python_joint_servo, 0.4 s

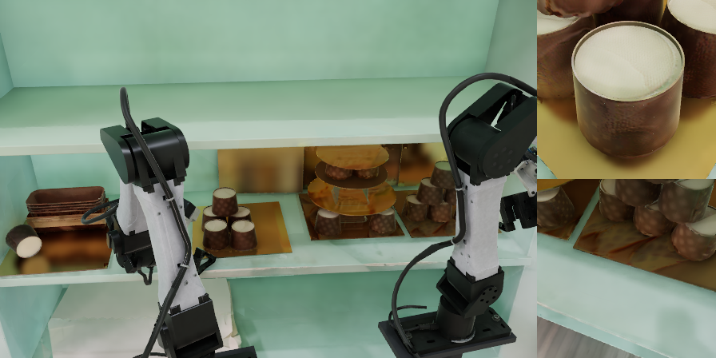R joints -87 80 53 -72 -51 -100, 142 -411 141, 77 14 -62, 17 -98 -1, 91. L joints 18 108 36 10 59 58, 344 190 12, 50 -74 -46, -83 -56 0, 92. Camera -571 253 680, 85 -21 -48, -24 -97 0
right.servo_j([-1.512, 1.400, 0.925, -1.262, -0.891, -1.752])
right.gripper.move(0.091)
left.servo_j([0.312, 1.884, 0.635, 0.170, 1.035, 1.008])
left.gripper.move(0.092)

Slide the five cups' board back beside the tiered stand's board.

right.gripper.move(0.092)
left.servo_j([0.264, 1.904, 0.649, 0.229, 0.989, 0.931])
